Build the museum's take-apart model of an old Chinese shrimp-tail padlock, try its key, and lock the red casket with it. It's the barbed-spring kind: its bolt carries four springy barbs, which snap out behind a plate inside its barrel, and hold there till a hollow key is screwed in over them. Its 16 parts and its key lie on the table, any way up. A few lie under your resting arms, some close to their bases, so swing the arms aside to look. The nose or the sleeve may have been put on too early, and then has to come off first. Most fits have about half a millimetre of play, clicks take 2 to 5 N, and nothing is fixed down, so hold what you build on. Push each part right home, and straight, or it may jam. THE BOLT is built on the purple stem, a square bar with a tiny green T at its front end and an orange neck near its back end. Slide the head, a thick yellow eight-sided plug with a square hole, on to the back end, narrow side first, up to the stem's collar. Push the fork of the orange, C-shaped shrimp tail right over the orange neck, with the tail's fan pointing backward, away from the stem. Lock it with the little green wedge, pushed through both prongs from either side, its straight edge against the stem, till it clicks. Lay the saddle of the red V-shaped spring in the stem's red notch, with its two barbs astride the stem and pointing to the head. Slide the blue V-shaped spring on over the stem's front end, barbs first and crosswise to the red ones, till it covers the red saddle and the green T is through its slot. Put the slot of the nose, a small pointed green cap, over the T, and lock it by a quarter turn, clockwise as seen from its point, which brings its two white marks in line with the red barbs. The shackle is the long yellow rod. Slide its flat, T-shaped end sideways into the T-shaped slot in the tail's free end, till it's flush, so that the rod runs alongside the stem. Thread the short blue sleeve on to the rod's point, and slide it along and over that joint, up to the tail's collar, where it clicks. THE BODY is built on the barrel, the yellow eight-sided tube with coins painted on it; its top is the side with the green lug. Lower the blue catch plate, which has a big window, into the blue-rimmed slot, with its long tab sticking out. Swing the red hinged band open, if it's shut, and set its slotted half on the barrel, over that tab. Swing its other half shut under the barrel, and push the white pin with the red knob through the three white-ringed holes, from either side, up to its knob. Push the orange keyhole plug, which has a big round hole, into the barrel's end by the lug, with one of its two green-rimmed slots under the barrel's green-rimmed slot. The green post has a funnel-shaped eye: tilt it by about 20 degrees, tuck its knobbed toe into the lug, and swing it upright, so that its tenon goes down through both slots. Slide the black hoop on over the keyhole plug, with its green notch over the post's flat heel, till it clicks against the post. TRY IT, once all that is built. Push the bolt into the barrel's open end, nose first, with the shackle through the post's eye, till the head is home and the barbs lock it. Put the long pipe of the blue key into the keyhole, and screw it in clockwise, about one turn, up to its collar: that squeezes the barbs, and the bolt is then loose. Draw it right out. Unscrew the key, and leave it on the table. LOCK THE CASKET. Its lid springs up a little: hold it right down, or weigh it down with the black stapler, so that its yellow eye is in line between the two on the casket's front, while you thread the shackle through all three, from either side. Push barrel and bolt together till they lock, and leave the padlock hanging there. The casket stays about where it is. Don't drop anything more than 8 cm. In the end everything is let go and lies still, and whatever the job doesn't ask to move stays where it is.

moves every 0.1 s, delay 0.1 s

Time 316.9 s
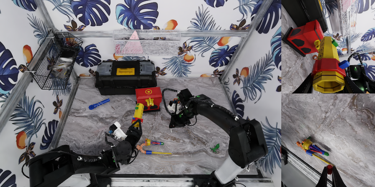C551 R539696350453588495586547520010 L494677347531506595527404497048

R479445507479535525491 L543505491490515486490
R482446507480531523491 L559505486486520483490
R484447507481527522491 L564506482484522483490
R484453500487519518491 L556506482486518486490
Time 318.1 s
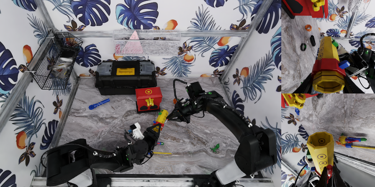C551 R533677351427569499562565456010 L521679341558513581507401511048

R495491498504498503491
R498494500502499502491 L501498499
L500498500
L500497500
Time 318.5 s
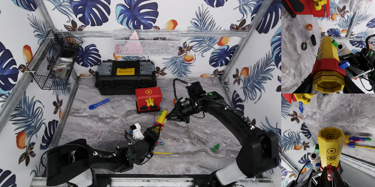C551 R531674351425566500561569460010 L521679340558514580506401513048

L500498500
L500498500
L500498500
L500498500
L500498500
L500498500
L500498500
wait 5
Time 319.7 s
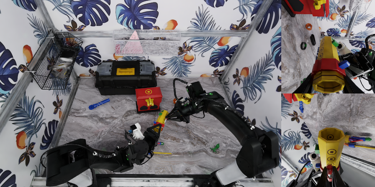C551 R531674351425566500561569460010 L521679340558514580506401513048

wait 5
R498501498501499500491
R497501496501499501491
R497501494501499502491
R496502492502498503491
R496502492501498503491
R496499493501498503491
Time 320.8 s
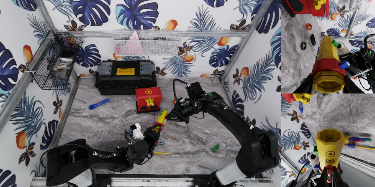C551 R531676350425566499561569460010 L521679340558514580506401513048

R496496494502499503491
R497496494502499502491
R497497494
R498497494
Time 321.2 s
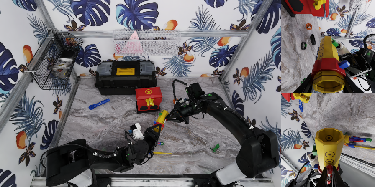C551 R530676350424565499560570461010 L521679340558514580506401513048

R498498495
R499499497
hold
hold
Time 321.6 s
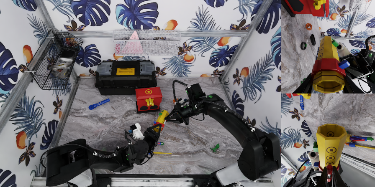C551 R530675349423564500560571463010 L521679340558514580506401513048

hold
hold
R500500499
R499500498
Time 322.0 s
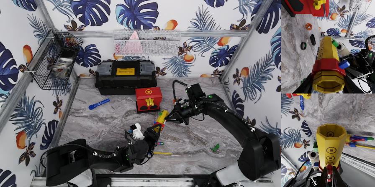C551 R530675349423564500559571462010 L521679340558514580506401513048

R499499497
R499499497
R499499497
R499499497501499500491
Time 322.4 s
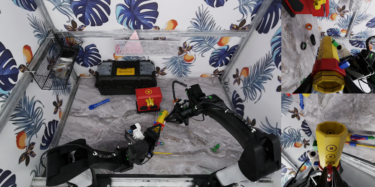C551 R529675348423564499559571462010 L521679340558514580506401512048

R499500499
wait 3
R500500500
R499500499
R499500498500500500491
R499500497
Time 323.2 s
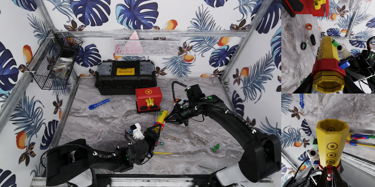C551 R529675347423564499560571462010 L521679340558514580506401512048

R499500497
R499499497
R498499496
R498499495
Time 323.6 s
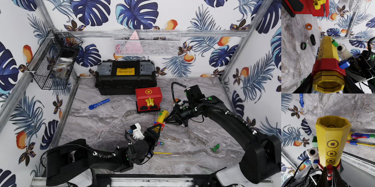C551 R528674346423564498560571463010 L521679340558514580506401512048

R498500494
R497500494
R497500493
R497500494
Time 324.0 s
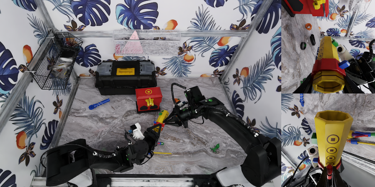C551 R527674344423563499559572463010 L521679340558513580506401512048

R498500496
R499501497
R499501497
R499501497
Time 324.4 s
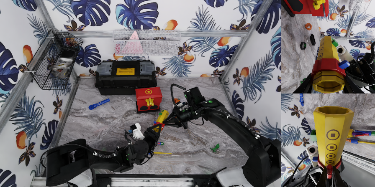C551 R527674343423564500559572463010 L521679340558513580506401512048

R498501497
R499501497
R499501497
R499501497
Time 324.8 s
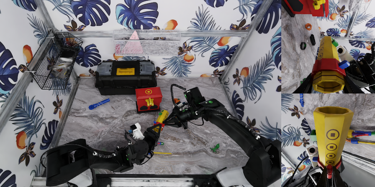C551 R527674343423564500559571463010 L521679340558513580506401512048

R499501497
R499501497
R499500497
R499500497
R499500497
R499500497
R500500499499500500514
R500500500500500500512
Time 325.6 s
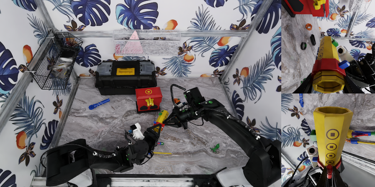C551 R527674343423564500560571463011 L521679340558514580506401512048

R500500500500500500510
R504500506
R506500509502503499500
R506500509502503499500
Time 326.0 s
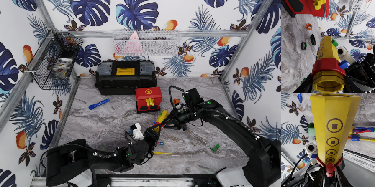C551 R525674341423564497560571463022 L521679340558514580506401512048

R505500509502503499500
R504500508502502499500
R504500507502502499500
R503500506
R501500504
R500499503
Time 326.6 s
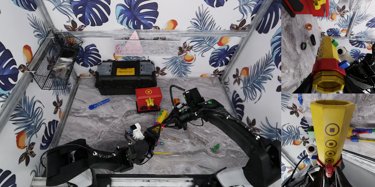C551 R526674342423564498560571462022 L521679340558514580506401512048

R500499503
R500499502
R499498502
R499498502
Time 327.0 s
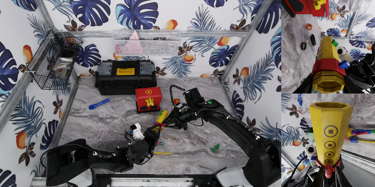C551 R527674342424564499560570462022 L521679340558514580506401512048

R499498502
R499498501
hold
hold
hold
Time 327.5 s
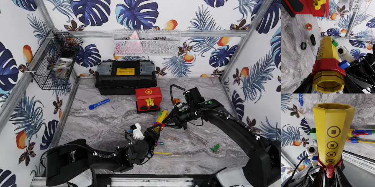C551 R527674342423564500560571463022 L521679340558514580506401512048

R518494498498501496534
R536489497495503492534
R540495522493512485517
R536507543492518480500
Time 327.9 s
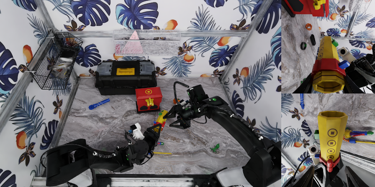C551 R532670345425566503560570461055 L521679340558514580506401512048

R527525555489522476500
R525539560486526473500
R528543559487529473500 L507502499509511511490
R530542559489530473500 L515504499517522521490
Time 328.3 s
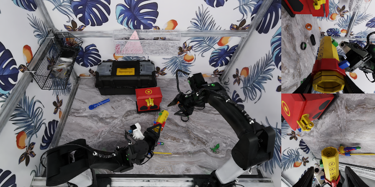C551 R539674365442581513564554446055 L521679340559513580507401512048

R533542558491532473500 L515507501525529529490
R536543557492533473500 L511511504530531533490
R539545555494534473500 L507514501534532533490
R542547553495535473500 L505516498537533533490
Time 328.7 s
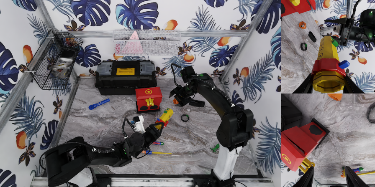C551 R546685386468592521558537427055 L523678344572513568529405487048

R538547550498532476500 L501517494539534530490
R533547549501528480500 L497517490541535528490
R526551532499521485500 L493516487543535524490
R520553520497515489500 L490515484544535521490
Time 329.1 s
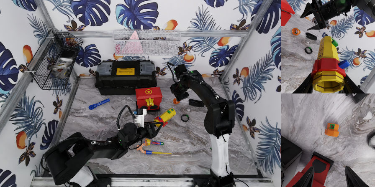C551 R553698403493596526543527414055 L522680348585513551543427447048

R515539508496510493500 L486513481544534517490
R511524503497507495500 L482511480544532515490
R508512500498505496500 L480510479542529511490
R507507499499504497500 L479510479538527508490
